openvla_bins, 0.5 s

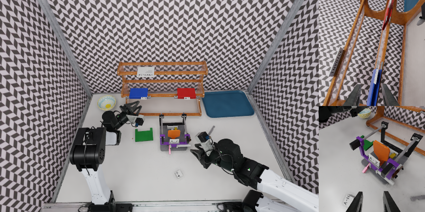R 162 195 755, -62 -12 78, 70 -52 48, 32. L -113 -5 902, 69 -61 39, 24 70 68, 33. Camera 875, -2 -63 -77

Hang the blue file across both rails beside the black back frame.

128 128 128 128 128 128 88 123 120 133 150 104 138 89
